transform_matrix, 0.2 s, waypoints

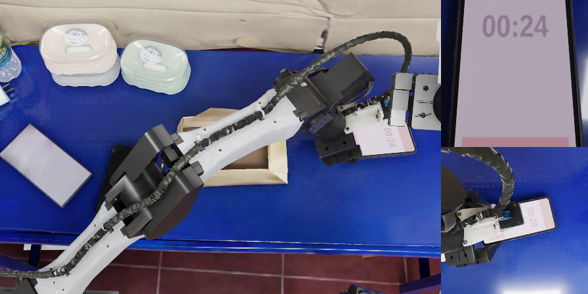R 274 -298 306, 44 -1 -90, -3 -100 0, 93. L 320 -252 49, 5 -52 -85, -98 -19 6, 73. Camera -26 -35 917, 35 1 -94, 4 -100 0
right matrix: 0.896 -0.030 0.442 0.274 -0.026 -1.000 -0.015 -0.298 0.443 0.002 -0.897 0.306; gripper: 0.093
left matrix: 0.189 -0.981 0.047 0.320 -0.836 -0.185 -0.517 -0.252 0.516 0.059 -0.855 0.049; gripper: 0.073

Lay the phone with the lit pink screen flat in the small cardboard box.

right matrix: 0.896 -0.029 0.442 0.274 -0.026 -1.000 -0.015 -0.298 0.443 0.002 -0.897 0.306
left matrix: 0.135 -0.986 0.093 0.331 -0.800 -0.164 -0.578 -0.228 0.585 0.004 -0.811 0.122; gripper: 0.031
